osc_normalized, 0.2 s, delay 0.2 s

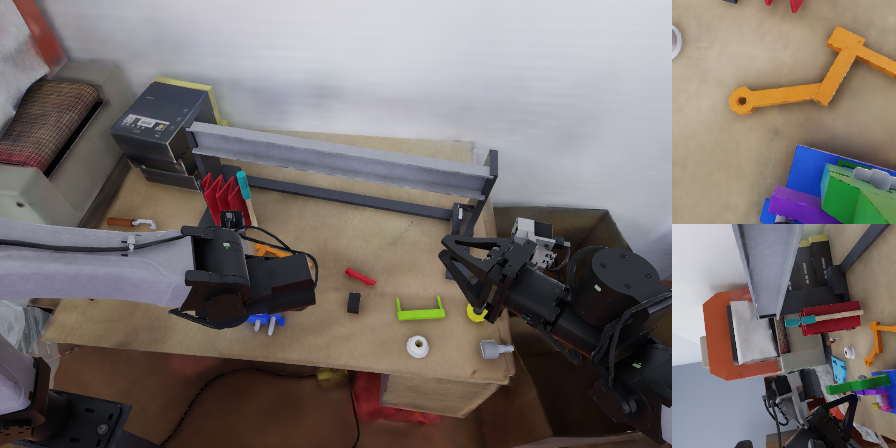R 260 -139 212, 53 84 -14, -15 -6 -99, 25. L 222 168 80, 49 28 -83, 31 -94 -13, 0. Camera -49 -39 673, 57 10 -81, 17 -99 0

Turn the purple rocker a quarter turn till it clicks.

[0.000, 0.000, 0.000, 0.000, 0.000, 0.000, 0.44, -0.002, -0.002, 0.015, 0.004, 0.001, 0.000, 1.00]
